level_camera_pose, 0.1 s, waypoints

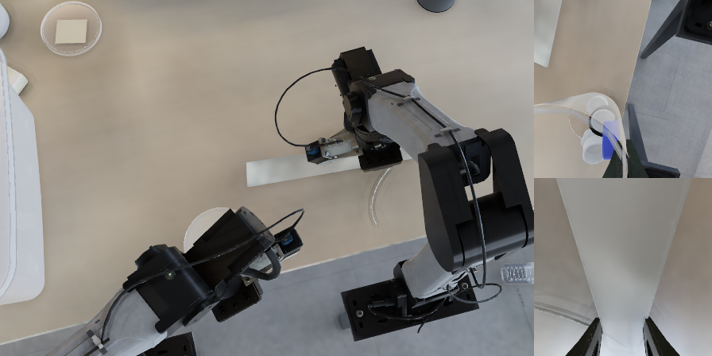R 192 966 324, 23 97 3, -17 1 99, 38. L -37 859 102, 26 95 16, 47 2 -88, 5. Camera 978, 0 96 28, 100 0 0
R548741331523597503483501599038 L491715276526595516547502412005

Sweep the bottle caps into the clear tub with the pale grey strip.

R548741331523597504482501598000 L489714287530594517544502410000
